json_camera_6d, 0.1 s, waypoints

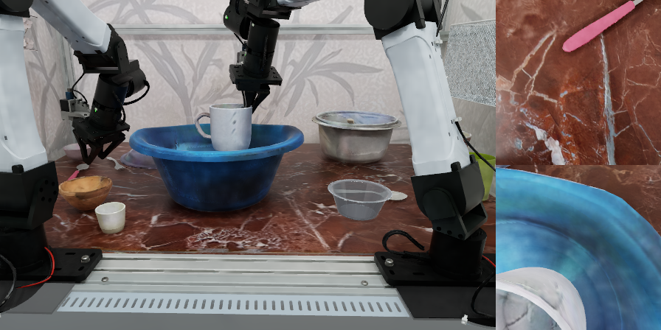R 2 -128 796, -16 75 64, 96 -4 29, 9. L -341 -20 787, -41 78 48, 43 -30 85, 36. Camera 303, 0 -95 -31
{"right": {"position": [0.002, -0.128, 0.796], "rotation": [-0.244, -0.657, 0.713, 0.956, -0.038, 0.292], "gripper": 0.009}, "left": {"position": [-0.341, -0.020, 0.787], "rotation": [-0.804, -0.556, 0.212, 0.431, -0.298, 0.852], "gripper": 0.036}}

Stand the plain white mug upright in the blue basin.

{"right": {"position": [-0.023, -0.115, 0.807], "rotation": [-0.214, -0.725, 0.655, 0.949, 0.004, 0.315], "gripper": 0.000}, "left": {"position": [-0.335, -0.014, 0.760], "rotation": [-0.873, -0.459, 0.165, 0.286, -0.207, 0.936], "gripper": 0.036}}
